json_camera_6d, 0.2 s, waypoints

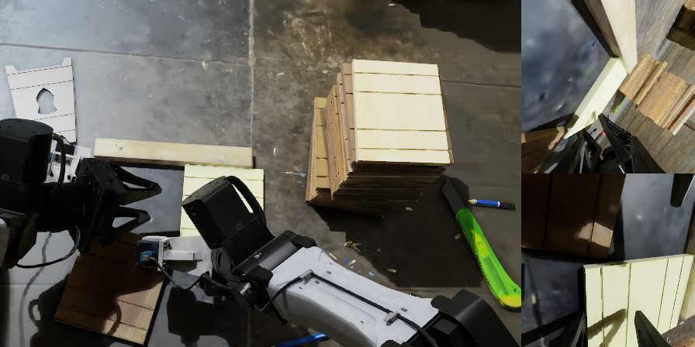R -60 96 880, -29 -3 96, 5 -100 -1, 47. L -148 37 846, 76 -1 65, 39 -79 -47, 44. Camera 871, 14 -39 -91
{"right": {"position": [-0.060, 0.096, 0.880], "rotation": [-0.957, -0.046, -0.287, 0.051, -0.999, -0.011], "gripper": 0.047}, "left": {"position": [-0.148, 0.037, 0.846], "rotation": [-0.525, -0.608, 0.596, 0.389, -0.794, -0.467], "gripper": 0.044}}

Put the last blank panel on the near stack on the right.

{"right": {"position": [-0.061, 0.084, 0.878], "rotation": [-0.958, -0.052, -0.283, 0.067, -0.997, -0.042], "gripper": 0.047}, "left": {"position": [-0.148, 0.037, 0.846], "rotation": [-0.525, -0.607, 0.596, 0.390, -0.794, -0.466], "gripper": 0.045}}
